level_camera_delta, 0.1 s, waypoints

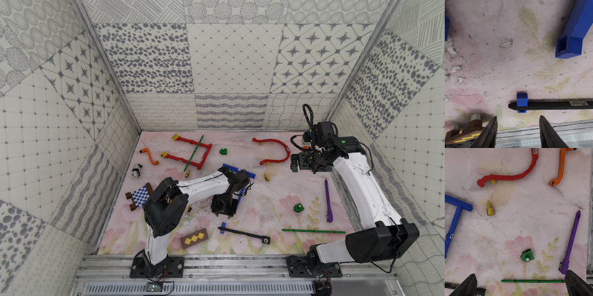R 331 637 430, 0 93 36, 100 0 1, 92. L 8 820 300, -3 98 -20, 97 -2 -23, 46. Camera 881, 0 77 64, 100 0 0

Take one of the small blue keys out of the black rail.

R500501500500500499500 L501503491496499501501
